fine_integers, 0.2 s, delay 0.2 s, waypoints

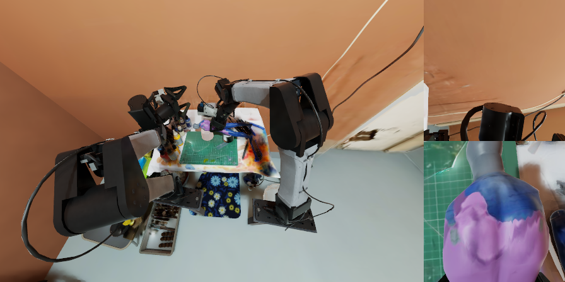R 336 106 92, 0 52 -86, 100 -2 -1, 55. L 338 208 262, 85 -52 7, -13 -9 99, 84. Camera -81 -1 548, 57 17 -80, 17 -98 -9
33644,10581,9157,-19327,-18900,-5230,5480,33814,20783,26168,14300,6686,9300,8391

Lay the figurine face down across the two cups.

34029,10370,8207,-19649,-18800,-5079,4420,33860,20828,26198,14309,6567,9190,8492
